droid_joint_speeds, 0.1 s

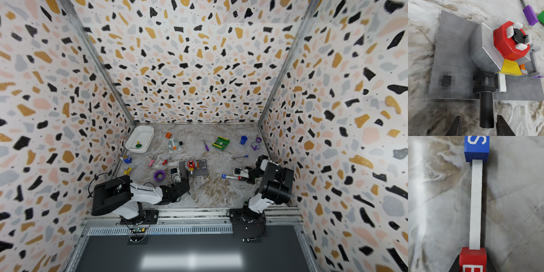R joints -24 92 40 -46 -29 -110, 217 -311 18, 11 49 -86, 99 -12 6, 22. L joints -68 88 24 12 -37 -73, 206 63 37, 76 -25 -61, 10 -88 47, 35. Camera -138 -48 898, 64 -2 -77, -1 -100 1

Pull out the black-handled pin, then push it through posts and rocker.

[0.00, 0.00, 0.00, 0.00, 0.00, 0.00, 1.00, 0.06, 0.12, 0.05, 0.08, 0.01, 0.02, 0.63]
